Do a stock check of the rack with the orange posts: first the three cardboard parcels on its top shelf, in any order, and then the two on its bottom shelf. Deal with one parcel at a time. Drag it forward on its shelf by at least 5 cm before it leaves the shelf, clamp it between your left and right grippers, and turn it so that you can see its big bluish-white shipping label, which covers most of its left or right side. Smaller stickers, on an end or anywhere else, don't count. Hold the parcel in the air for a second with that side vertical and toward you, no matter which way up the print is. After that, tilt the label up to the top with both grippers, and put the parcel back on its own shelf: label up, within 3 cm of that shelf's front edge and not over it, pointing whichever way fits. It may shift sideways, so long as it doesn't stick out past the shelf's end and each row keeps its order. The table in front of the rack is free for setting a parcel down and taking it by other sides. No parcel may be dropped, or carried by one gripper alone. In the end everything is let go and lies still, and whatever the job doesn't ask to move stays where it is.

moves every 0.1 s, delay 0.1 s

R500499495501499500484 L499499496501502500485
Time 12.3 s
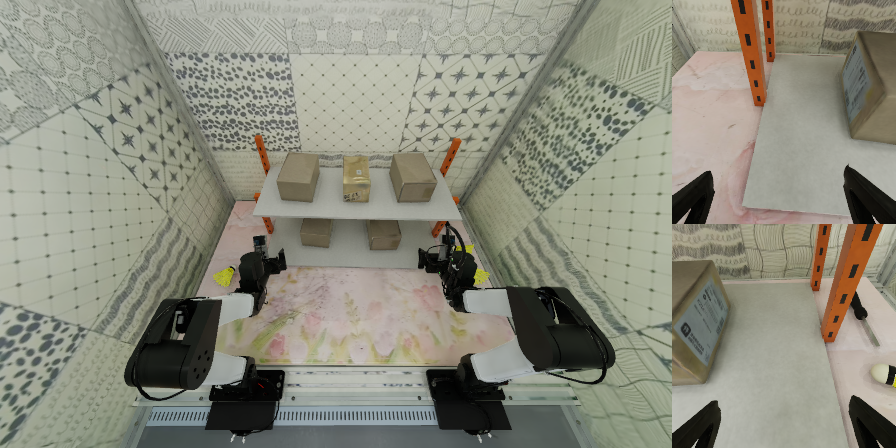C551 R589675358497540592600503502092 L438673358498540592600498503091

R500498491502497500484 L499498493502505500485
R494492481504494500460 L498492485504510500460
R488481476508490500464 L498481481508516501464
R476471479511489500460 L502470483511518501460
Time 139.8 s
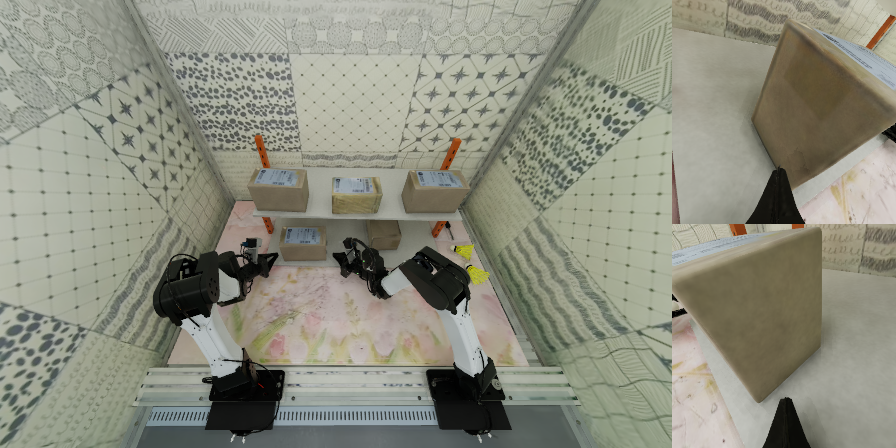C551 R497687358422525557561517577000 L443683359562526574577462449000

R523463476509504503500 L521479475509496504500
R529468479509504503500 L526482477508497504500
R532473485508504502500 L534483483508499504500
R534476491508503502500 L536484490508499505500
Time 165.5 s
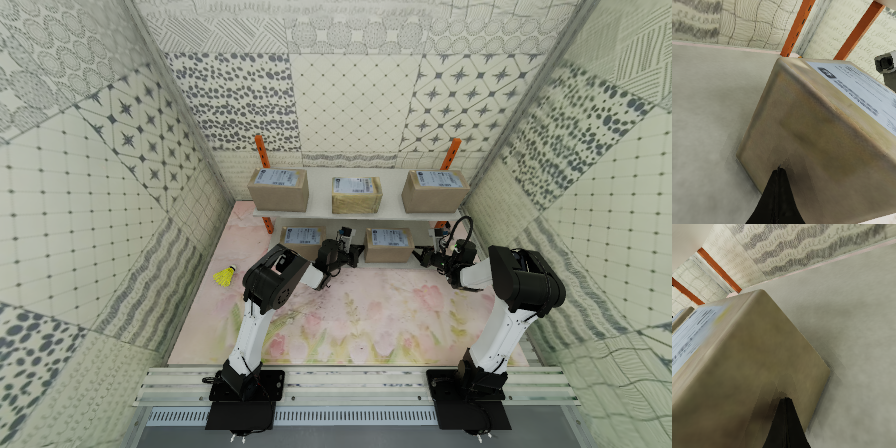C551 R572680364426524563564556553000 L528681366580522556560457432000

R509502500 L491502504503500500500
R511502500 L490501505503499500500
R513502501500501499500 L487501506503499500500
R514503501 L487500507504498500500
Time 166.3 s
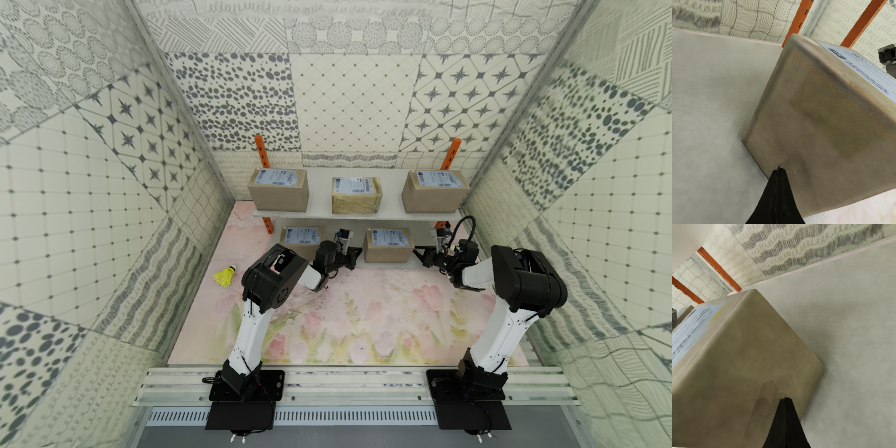C551 R574680364426524563563556553000 L526683365580524555559456433000

R508500501 L494496507505499500500
R508500501 L494497506504499500500
R507501501 L496499504503500500500
R504501501
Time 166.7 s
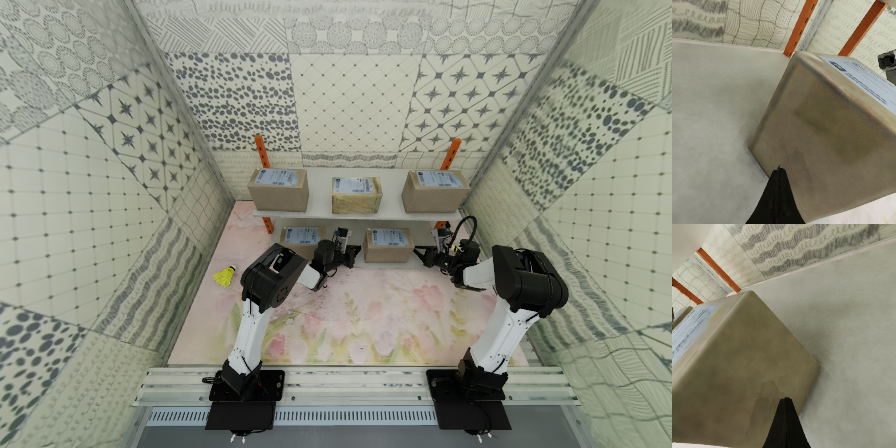C551 R575680364426524563564556553000 L525681367580522556560458432000

L500502500
L501503499
hold
hold
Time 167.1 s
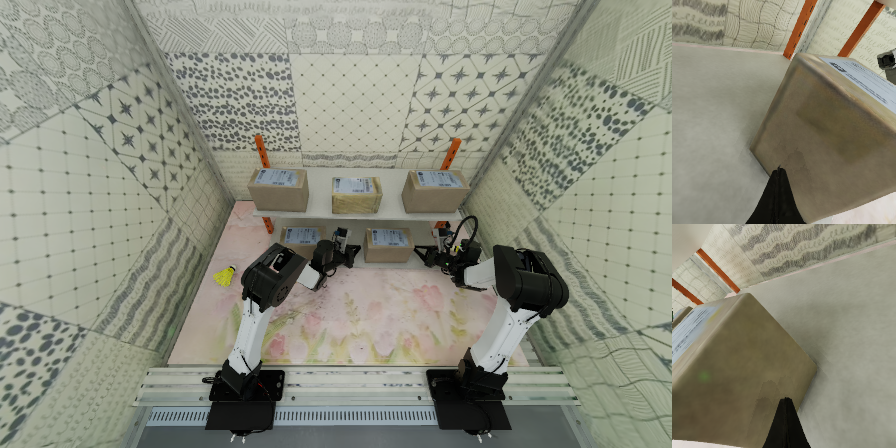C551 R576680364426524563564555553000 L525682367580521556560459431000

hold
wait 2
R501499494500500500514 L500500494500499502514
R502499489500500499506 L498500488500498504506
R504497475499500498507 L495498475500496506507
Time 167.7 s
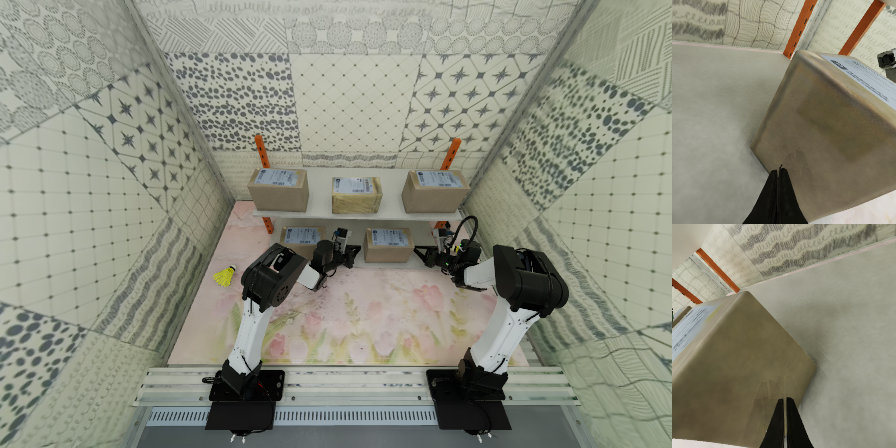C551 R576680364426524563564555553005 L524683366580522556560459431005

R504495463 L494490465501496507500
R502490466500499497500 L497479472503496504500
R502486466501498496521 L495475473503497503522
R502487463499498495521 L491477473501496503522
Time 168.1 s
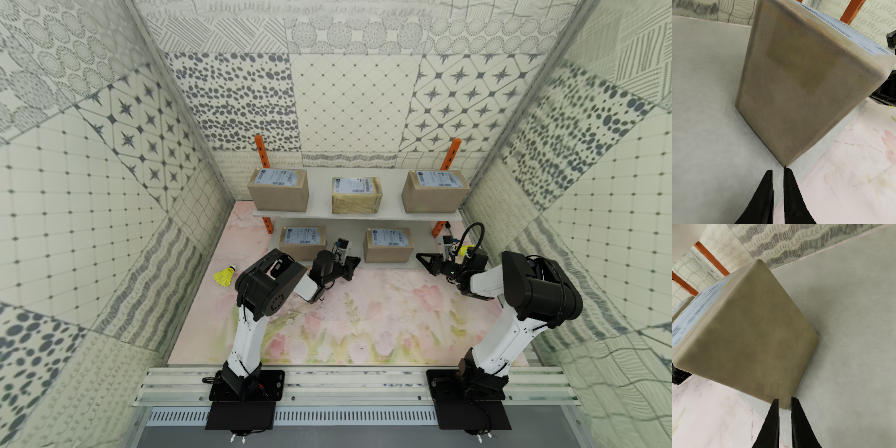C551 R578679354428527563566555551019 L523684354578529556563462432019

R502491461497499496511 L490482472499497503511
R503492460496499496527 L492480471498498503527
R503495462494498496527 L492481474498498503527
R502497463493498496514 L491485475496498503514
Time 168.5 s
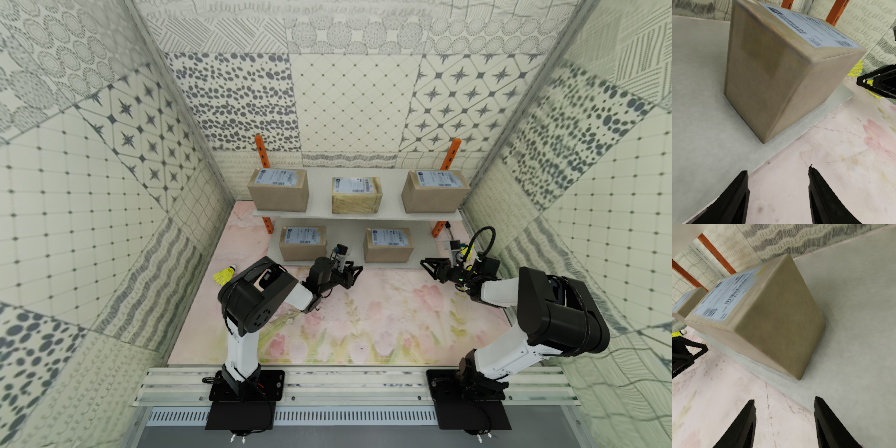C551 R580676346429531564569552550048 L521681345577532555564462433049

R498500472494498497500 L493489485497498502500
R497502474494497498525 L494492488496498502525
R497503475494498499525 L493494488496498503525
R500500476494499498514 L493492486496498503513
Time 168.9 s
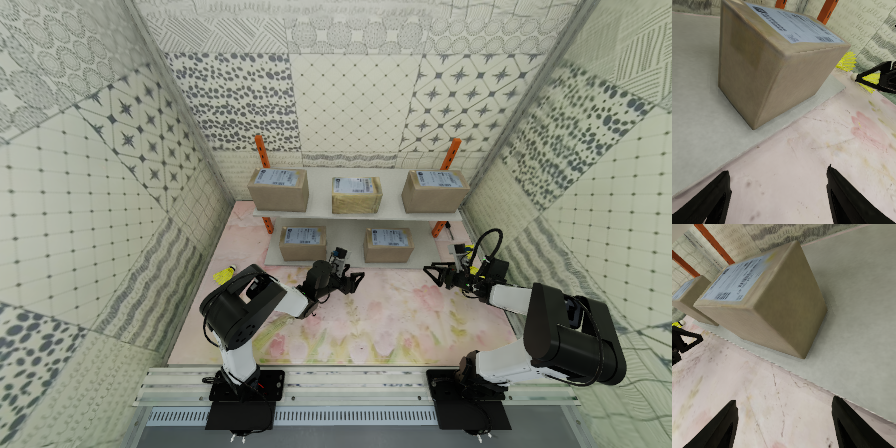C551 R582674339430537562570551549073 L519678339577535554564463433074

R499496479496499498500 L494489487496498502500
R498497481496498498500 L495491489497498501500
R498498485497499499500 L495494491497497501500
R499497487497499499510 L495496492496497502511
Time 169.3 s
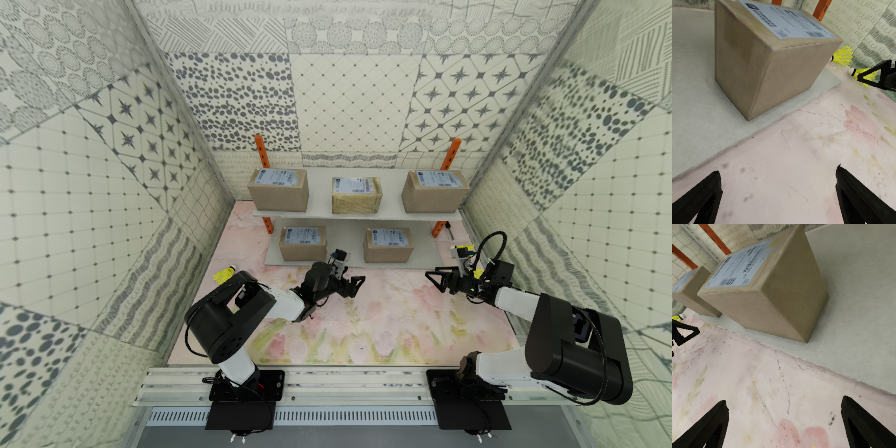C551 R583674334431540560571552547080 L518676336576538553564463433080

R500495489498499498510 L495493492496498501511
R501494490499499498506 L494491492497498501506
R501494493 L495492494498498500500
R500495495 L496495496498498500500
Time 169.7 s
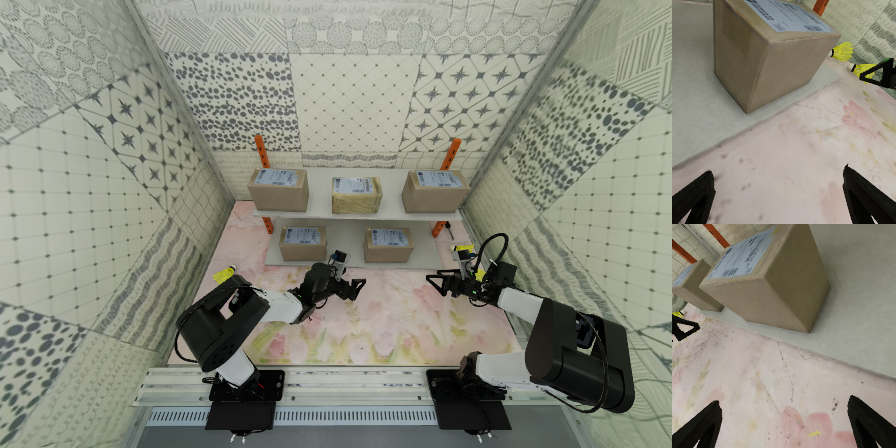C551 R583674332431542559571553546090 L517675334576540552565463434090

R499495496 L497496497498498500500
R499495498 L498495498498497500500
R499494499 L498495498499497500500
R500495499 L498494499
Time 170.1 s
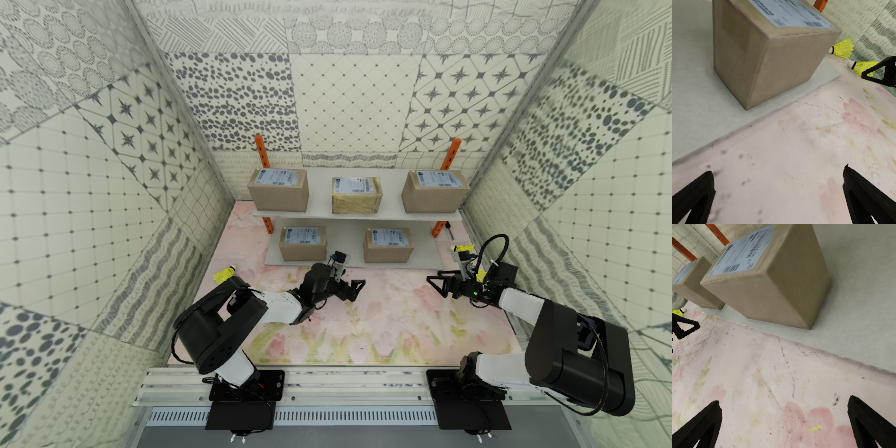C551 R583673331431543558571552547090 L517676333575542551566462435090

R500497500 L498494500
L498496500
L499500500
hold
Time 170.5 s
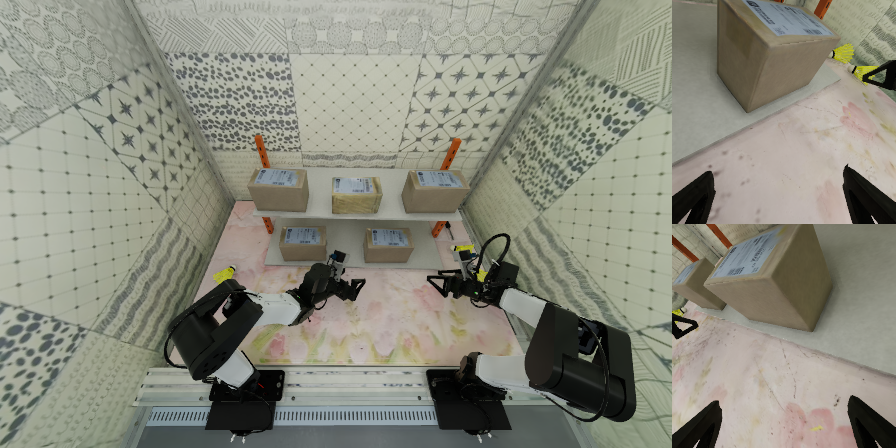C551 R583672331431543558572552547090 L517674333574541553567462436090

hold
hold
hold
hold
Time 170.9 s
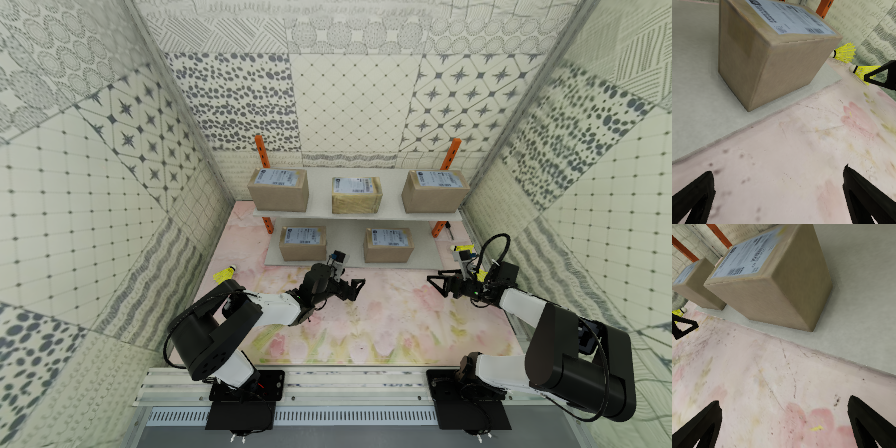C551 R583672331431543558572552547090 L516674333574541553567462436090

hold
hold
hold
hold
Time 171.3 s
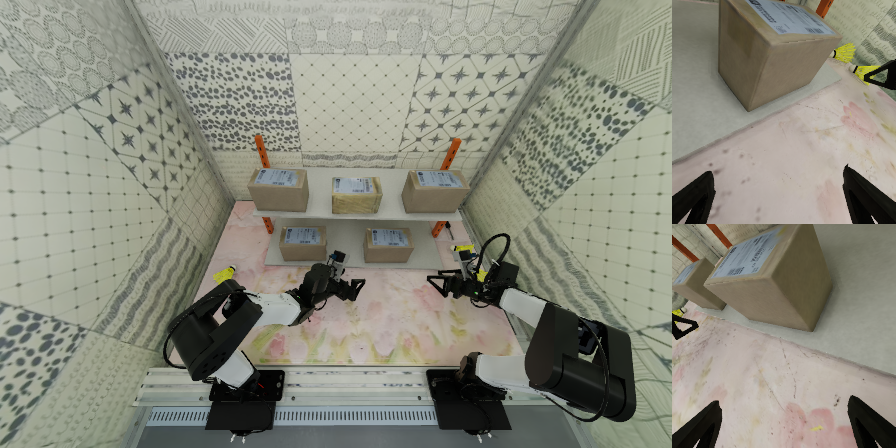C551 R583672331431543558572552547090 L517674333574541553567462436090

hold
hold
hold
hold
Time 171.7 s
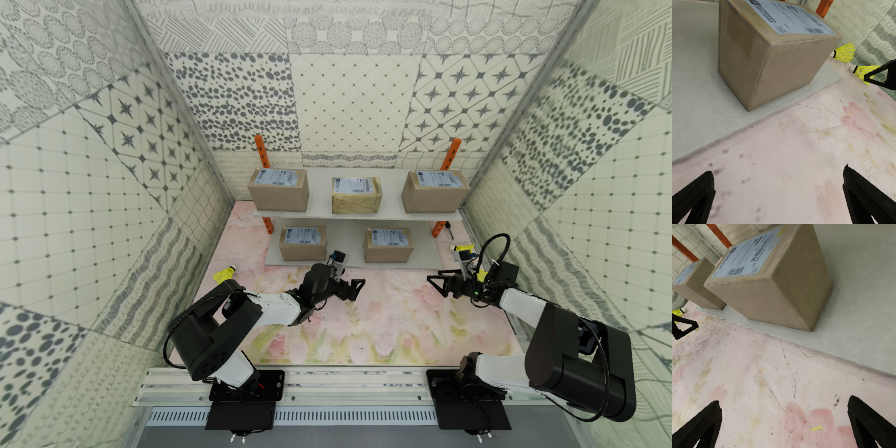C551 R583672331431543558572552547090 L517674333574541553567462436090

done
